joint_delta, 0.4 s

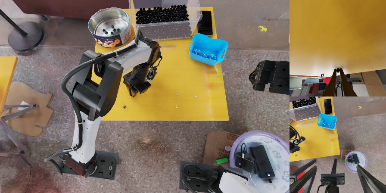R joints -14 77 98 -86 -6 -10, 267 -279 318, 45 -1 -89, -3 -100 -1, 92. L joints -25 131 95 -78 -3 12, 300 104 15, -34 23 -91, -60 -80 2, 7. Camera 55 -5 713, 32 8 -94, 12 -99 -4

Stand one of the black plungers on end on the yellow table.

L494480512476505495496
